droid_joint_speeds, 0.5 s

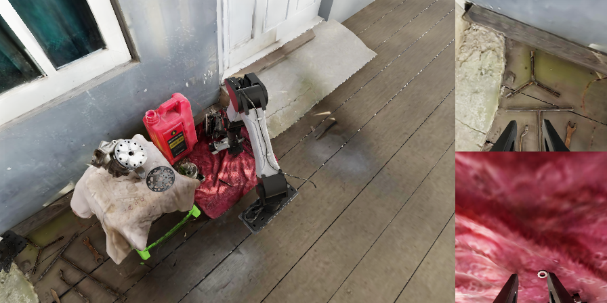R joints -23 144 67 -14 1 -84, 315 -430 18, -2 1 -100, 87 -49 -2, 32. L joints 11 120 66 -7 -4 -8, 449 408 181, 45 17 -88, 35 -94 -1, 29. Camera -120 -17 1014, 39 -34 -85, -66 -75 -1

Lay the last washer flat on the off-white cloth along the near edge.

[0.00, 0.03, 0.01, 0.02, 0.00, 0.00, 0.68, 0.00, 0.00, 0.00, 0.00, 0.00, 0.00, 0.67]
